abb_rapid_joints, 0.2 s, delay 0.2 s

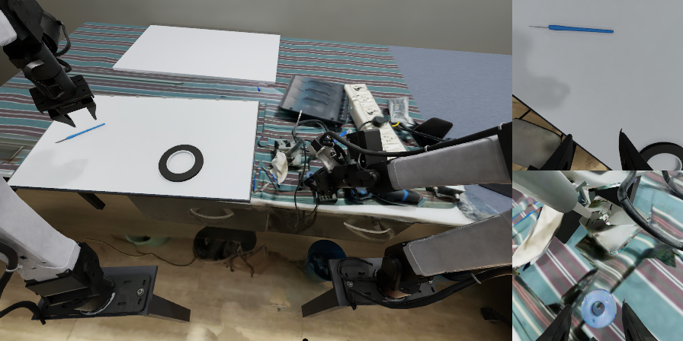R joints 11 83 23 6 -20 -18, 281 -197 18, 48 44 -76, 60 -79 -8, 46. L joints 11 102 95 -72 -5 -23, 361 394 178, 18 13 -98, 57 -82 0, 41. Camera -82 -1 561, 59 -5 -81, -4 -100 3
T_ROB_R: MoveAbsJ [10.7,83.1,22.5,6.3,-20.0,-18.2], vmax, fine, tool0;
T_ROB_R: g_MoveTo 46.2;
T_ROB_L: MoveAbsJ [10.6,102.0,94.6,-71.7,-4.7,-23.1], vmax, fine, tool0;
T_ROB_L: g_MoveTo 41.2;

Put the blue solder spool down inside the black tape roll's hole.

T_ROB_R: MoveAbsJ [10.5,83.5,23.5,6.2,-20.1,-18.0], vmax, fine, tool0;
T_ROB_R: g_MoveTo 45.9;
T_ROB_L: g_MoveTo 41.7;
